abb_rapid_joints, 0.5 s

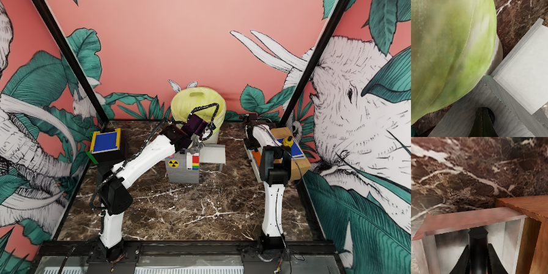R joints 2 133 112 -56 18 -13, 505 -344 55, 22 -30 -93, 17 -93 34, 19. L joints -44 115 115 -55 -20 20, 407 -10 231, 61 -15 -78, -70 -57 -44, 0. Camera -122 -35 904, 63 -3 -77, -1 -100 3
T_ROB_R: MoveAbsJ [1.9,133.5,111.8,-55.7,17.9,-12.7], vmax, fine, tool0;
T_ROB_R: g_MoveTo 18.8;
T_ROB_L: MoveAbsJ [-43.6,115.2,115.1,-54.8,-19.7,19.8], vmax, fine, tool0;
T_ROB_L: g_MoveTo 0.0;

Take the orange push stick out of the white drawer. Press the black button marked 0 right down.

T_ROB_R: MoveAbsJ [2.8,130.4,119.1,-69.2,19.7,-1.8], vmax, fine, tool0;
T_ROB_R: g_MoveTo 0.0;
T_ROB_L: MoveAbsJ [-43.4,113.2,105.8,-48.3,-19.9,20.0], vmax, fine, tool0;
